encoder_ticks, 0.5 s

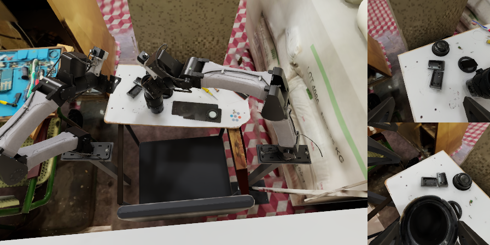R joints 72 119 114 -39 14 12, 208 122 210, 43 59 -68, 81 -59 0, 72. L joints -27 45 44 -38 0 -1, 243 295 197, 69 -33 -65, -43 -90 0, 91. Camera -289 -25 908, 43 3 -90, 2 -100 -2
2872,3402,3347,1605,2205,2187,72,1741,2561,2551,1611,2043,2037,91

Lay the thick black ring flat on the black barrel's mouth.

2874,3397,3336,1612,2207,2188,90,1741,2561,2551,1611,2043,2037,92
